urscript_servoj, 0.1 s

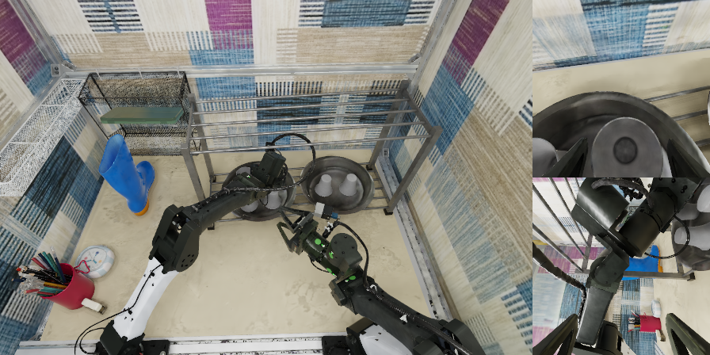R joints 26 57 15 46 -19 89, 275 -107 232, 70 71 5, 5 1 -100, 86. L joints -42 144 127 -23 -27 -20, 540 -81 118, 81 -13 -57, -16 -99 0, 74. Camera -111 -64 885, 63 0 -78, -2 -100 -1
servoj([0.4572, 1.0007, 0.2564, 0.8113, -0.3335, 1.5554]) # right
rq_move(19) # right
servoj([-0.7378, 2.5085, 2.2253, -0.3962, -0.4720, -0.3445]) # left
rq_move(52) # left

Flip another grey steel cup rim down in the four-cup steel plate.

rq_move(18) # right
servoj([-0.7305, 2.5193, 2.2201, -0.3821, -0.4452, -0.3427]) # left
rq_move(55) # left
